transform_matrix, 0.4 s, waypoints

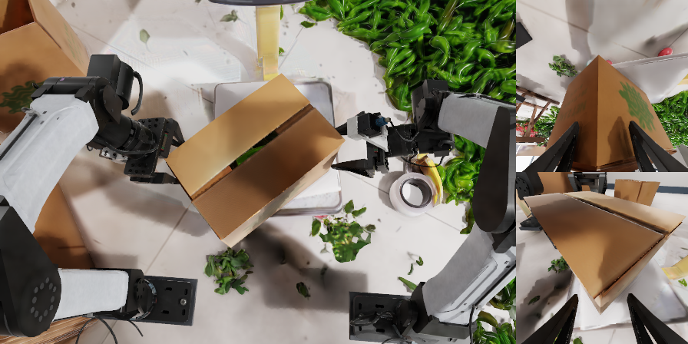R 308 -112 232, -4 91 -41, 100 5 0, 69. L 249 193 266, -3 -42 -91, 100 -9 1, 69. Camera 52 -1 905, 28 6 -96, 7 -100 -4
right matrix: -0.020 0.999 -0.042 0.308 0.408 0.046 0.912 -0.112 0.913 0.001 -0.409 0.232; gripper: 0.069
left matrix: 0.083 0.996 -0.030 0.249 0.905 -0.088 -0.416 0.193 -0.417 0.008 -0.909 0.266; gripper: 0.069

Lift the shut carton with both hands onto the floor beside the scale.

right matrix: 0.003 0.999 -0.049 0.301 0.387 0.044 0.921 -0.089 0.922 -0.022 -0.386 0.226; gripper: 0.068
left matrix: 0.090 0.996 -0.023 0.252 0.877 -0.090 -0.472 0.170 -0.472 0.023 -0.881 0.243; gripper: 0.068
